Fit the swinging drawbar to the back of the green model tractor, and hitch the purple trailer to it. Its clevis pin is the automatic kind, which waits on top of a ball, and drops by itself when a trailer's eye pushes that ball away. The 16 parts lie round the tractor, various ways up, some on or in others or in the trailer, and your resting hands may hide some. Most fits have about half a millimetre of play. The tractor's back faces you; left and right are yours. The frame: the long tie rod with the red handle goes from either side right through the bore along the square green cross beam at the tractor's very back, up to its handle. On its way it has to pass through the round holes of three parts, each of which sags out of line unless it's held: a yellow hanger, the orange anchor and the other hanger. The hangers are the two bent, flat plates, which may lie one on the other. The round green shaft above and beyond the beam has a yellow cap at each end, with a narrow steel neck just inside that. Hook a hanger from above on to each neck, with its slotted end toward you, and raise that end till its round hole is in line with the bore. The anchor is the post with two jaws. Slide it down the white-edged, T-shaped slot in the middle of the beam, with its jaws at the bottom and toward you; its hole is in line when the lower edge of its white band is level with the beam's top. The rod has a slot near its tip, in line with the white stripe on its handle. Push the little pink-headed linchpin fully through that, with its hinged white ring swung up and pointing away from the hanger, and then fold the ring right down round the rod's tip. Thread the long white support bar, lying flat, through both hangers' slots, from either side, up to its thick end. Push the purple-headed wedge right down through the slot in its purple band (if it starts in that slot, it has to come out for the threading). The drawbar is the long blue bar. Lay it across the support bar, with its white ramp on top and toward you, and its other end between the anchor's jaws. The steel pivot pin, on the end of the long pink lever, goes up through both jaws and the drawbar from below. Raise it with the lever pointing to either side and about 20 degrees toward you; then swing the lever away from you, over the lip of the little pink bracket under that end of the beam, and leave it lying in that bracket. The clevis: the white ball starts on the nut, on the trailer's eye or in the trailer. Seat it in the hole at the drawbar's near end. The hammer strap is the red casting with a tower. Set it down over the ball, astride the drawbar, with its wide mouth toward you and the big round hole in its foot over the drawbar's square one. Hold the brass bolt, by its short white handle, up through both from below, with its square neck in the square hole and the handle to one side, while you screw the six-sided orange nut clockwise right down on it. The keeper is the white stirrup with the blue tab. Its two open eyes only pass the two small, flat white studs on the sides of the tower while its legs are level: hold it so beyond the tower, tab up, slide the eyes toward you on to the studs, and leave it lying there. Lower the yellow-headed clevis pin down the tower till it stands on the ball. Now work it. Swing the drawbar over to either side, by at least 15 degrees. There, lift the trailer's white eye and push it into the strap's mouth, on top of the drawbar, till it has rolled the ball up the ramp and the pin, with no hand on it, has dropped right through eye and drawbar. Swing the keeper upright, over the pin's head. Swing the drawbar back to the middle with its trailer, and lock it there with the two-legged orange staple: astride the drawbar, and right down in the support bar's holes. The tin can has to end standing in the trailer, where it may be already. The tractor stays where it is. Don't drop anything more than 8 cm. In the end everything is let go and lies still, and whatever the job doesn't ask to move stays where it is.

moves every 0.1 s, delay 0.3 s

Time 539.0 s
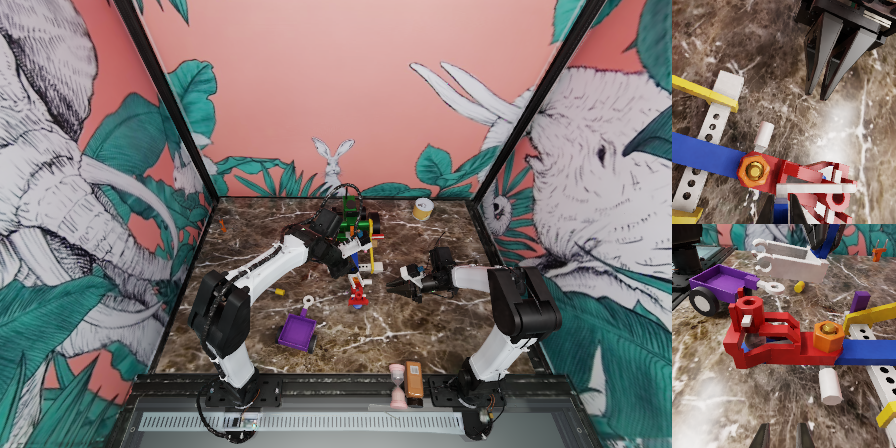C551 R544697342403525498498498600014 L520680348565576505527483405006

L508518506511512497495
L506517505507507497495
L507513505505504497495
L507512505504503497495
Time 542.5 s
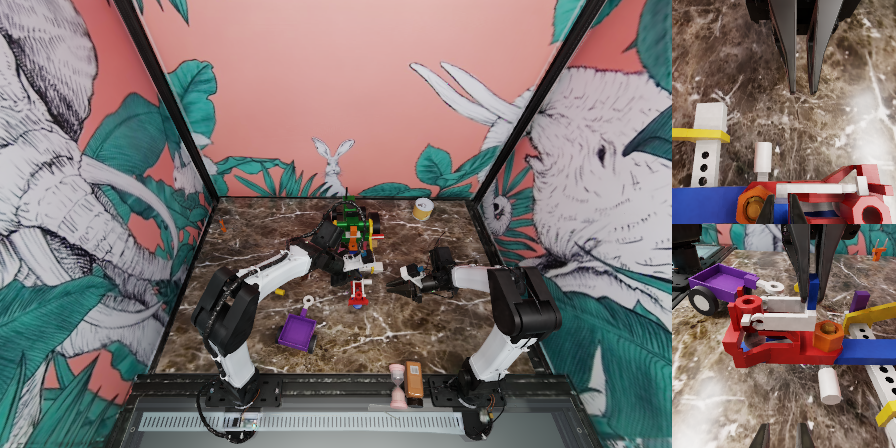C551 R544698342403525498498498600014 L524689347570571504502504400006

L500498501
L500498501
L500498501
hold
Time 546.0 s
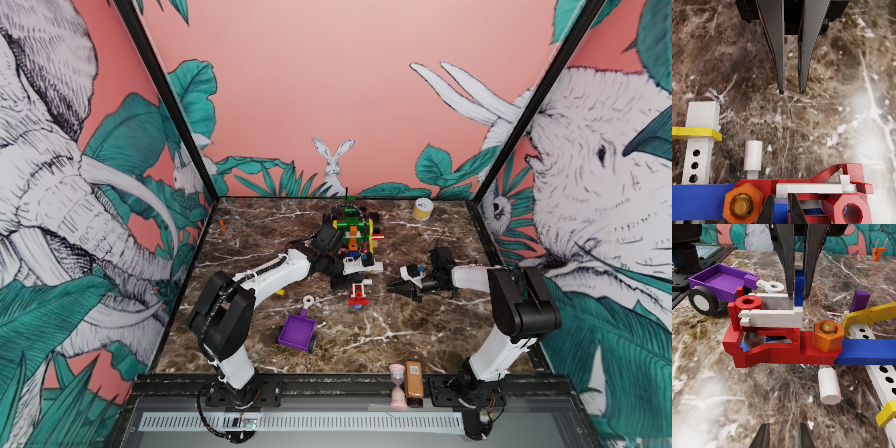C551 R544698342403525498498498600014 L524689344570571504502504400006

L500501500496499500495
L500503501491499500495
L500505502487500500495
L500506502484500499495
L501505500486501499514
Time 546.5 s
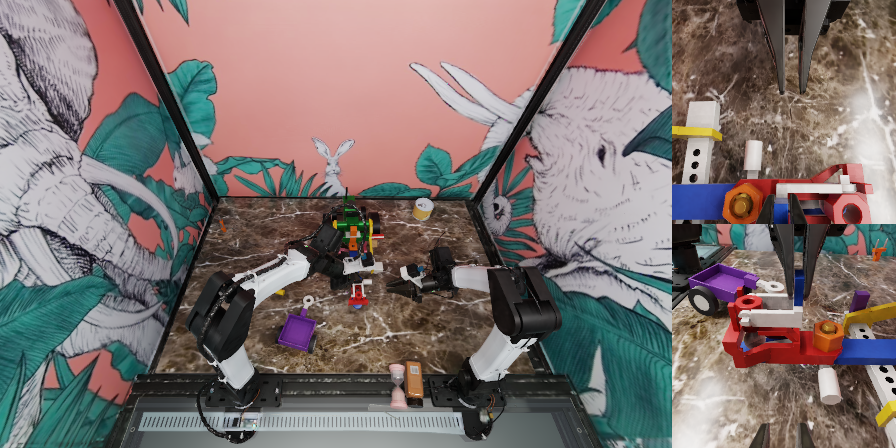C551 R544698342403525498498498600014 L524689344570571504503503400006

L501504500491500499512
L501502500494500499509
L502501504497500499500
L502501504
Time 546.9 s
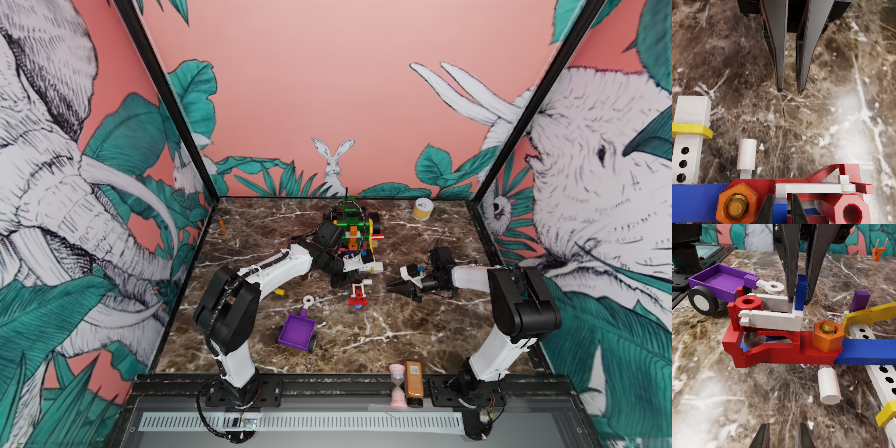C551 R544698342403525499498498600014 L524690344570572497503493400013

L502501504
L494495505
L486488506
L474484507501501501525
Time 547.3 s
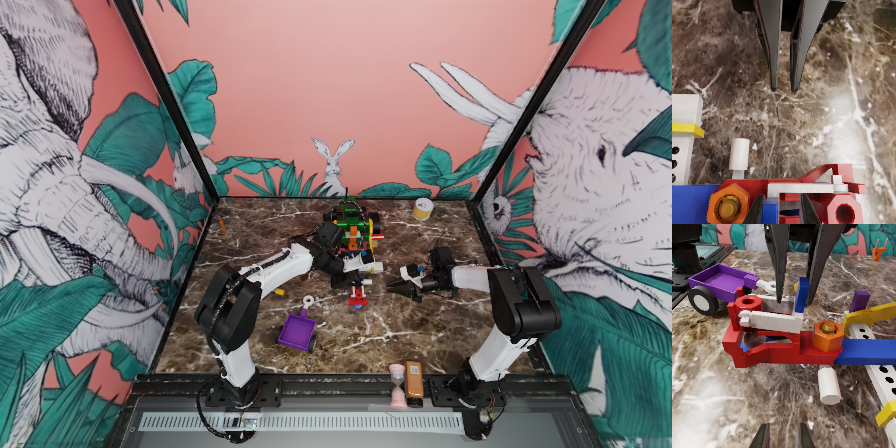C551 R544698342403525498498498600014 L524690344570571495502490401018

L466482506503502503525
L459491503505505508513
L456499500507508511500
L459504498508509513500
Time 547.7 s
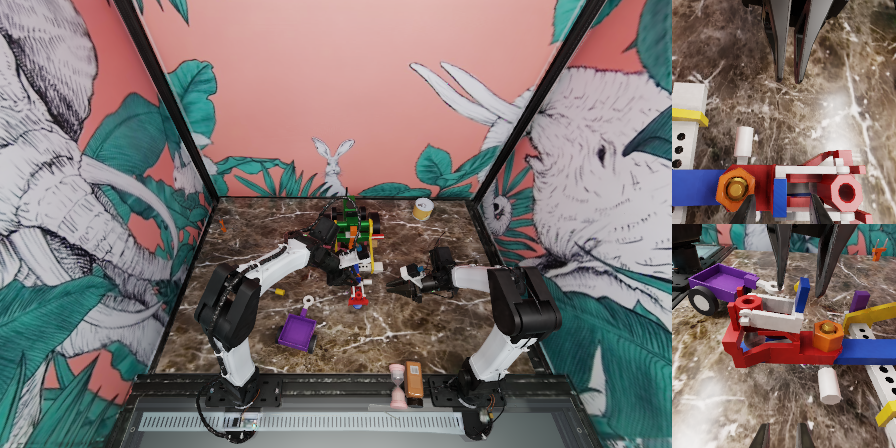C551 R544698342403525499498498600014 L519689345569572492504486401036

L456509499510510515500
L453511500510510517500
L454510502511510517500
L452512502510510518500
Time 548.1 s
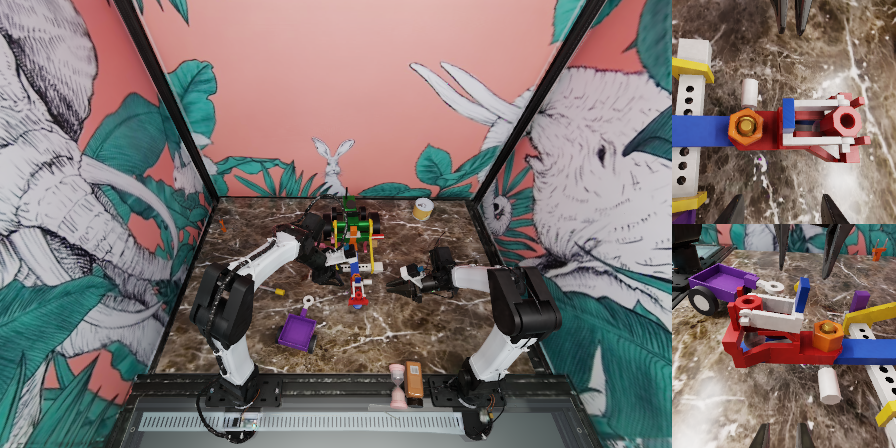C551 R544698342403525499498498600014 L508690346563577490500486401042

L451513501510511518500
L452513501509510518500
L450515500509510519500
L448517497508510520500
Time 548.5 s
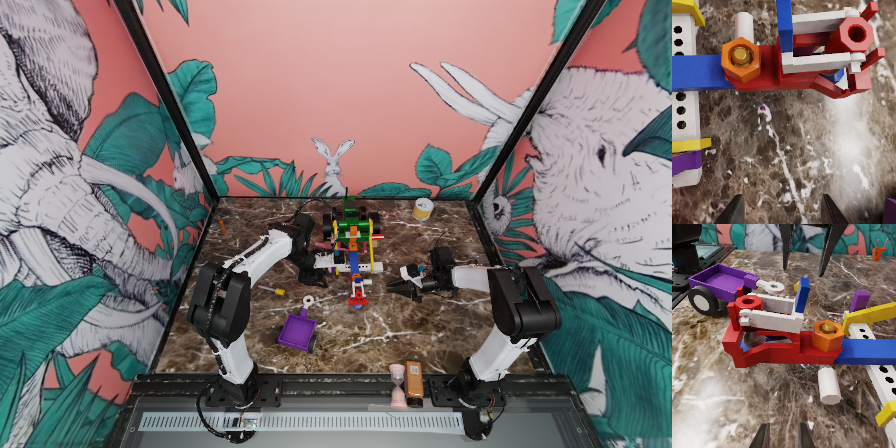C551 R544698342403525499498498600014 L496694347552585490494492400042

L450516496507510519500
L449515497507510519500
L450514498507511519500
L451513498507510519500
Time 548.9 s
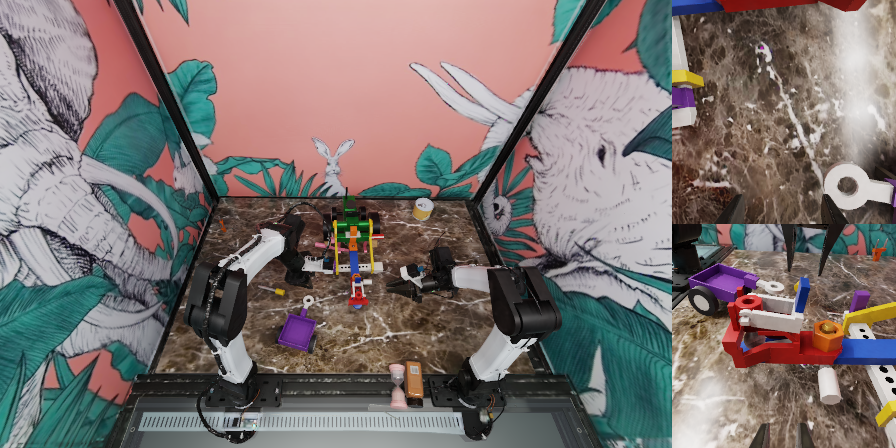C551 R544698342403525499498498600014 L484699348538592492488497401042

L463508498506508515500
L467506499506507513500
L471505501506507512500
L471505501506506511500
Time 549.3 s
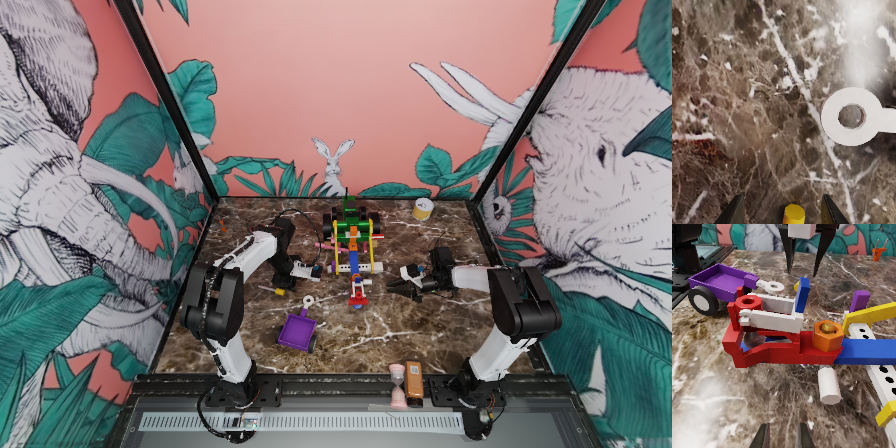C551 R544698342403525499498498600014 L471704347525597493482498402042

L473504501505505510500
L476503501505505510500
L479502501504505509500
L481501500504504508500
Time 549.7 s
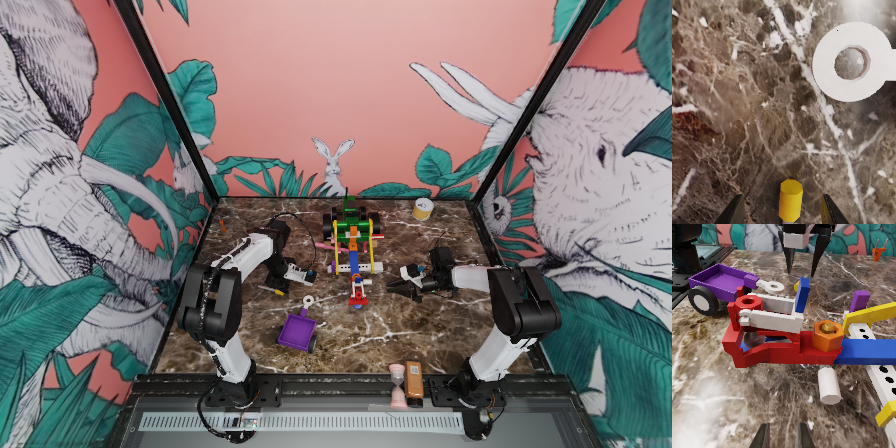C551 R544698342403525499498498600014 L465706347517598495477499403042

L481501499504504508500
L480502498504503508500
L482501499503503507500
L485499500503502506500
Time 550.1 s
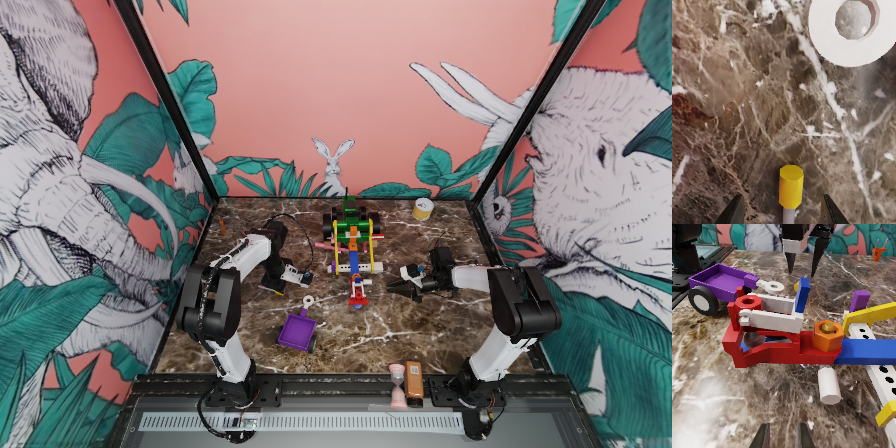C551 R544698342403525499498498600014 L462707348513599496475500403042

L488498500503502506500
L490498499503502505500
L490498499502502505500
L491498498502502505500
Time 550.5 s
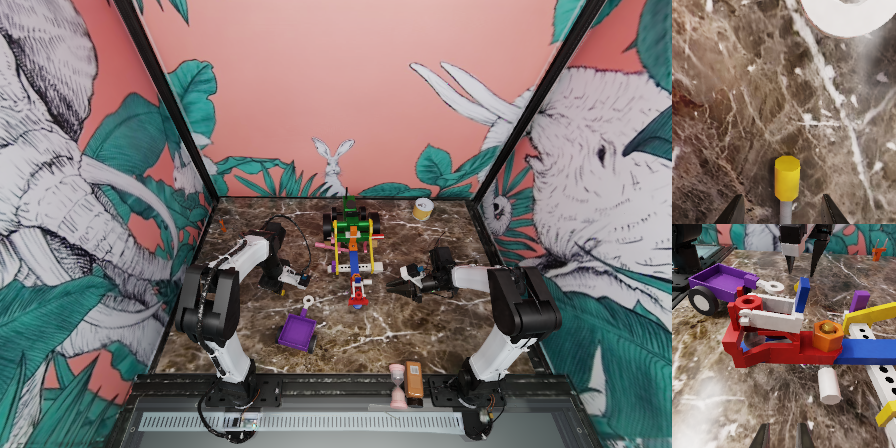C551 R544698342403525499498498600014 L459708348510599497473500404042

L492498498502501504500
L494499498
L497499499
hold
